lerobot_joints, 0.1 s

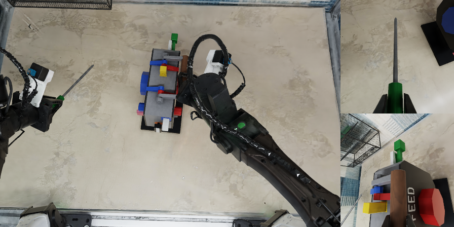R joints 38 85 66 -14 9 55, 369 -44 239, 74 40 -54, -5 -76 -64, 18. L joints 11 68 61 -50 27 25, 303 285 211, 55 -35 -76, -41 -90 12, 16. Camera 33 -11 1002, 30 0 -95, 3 -100 1
{"right_j1.pos": 37.8, "right_j2.pos": 84.5, "right_j3.pos": 65.8, "right_j4.pos": -13.5, "right_j5.pos": 8.5, "right_j6.pos": 55.0, "right_grip.pos": 19, "left_j1.pos": 10.7, "left_j2.pos": 68.1, "left_j3.pos": 60.6, "left_j4.pos": -50.2, "left_j5.pos": 26.7, "left_j6.pos": 25.1, "left_grip.pos": 17}

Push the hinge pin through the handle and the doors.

{"right_j1.pos": 38.0, "right_j2.pos": 84.9, "right_j3.pos": 65.3, "right_j4.pos": -12.5, "right_j5.pos": 9.1, "right_j6.pos": 55.2, "right_grip.pos": 0, "left_j1.pos": 10.7, "left_j2.pos": 68.1, "left_j3.pos": 60.6, "left_j4.pos": -50.2, "left_j5.pos": 26.7, "left_j6.pos": 25.1, "left_grip.pos": 0}
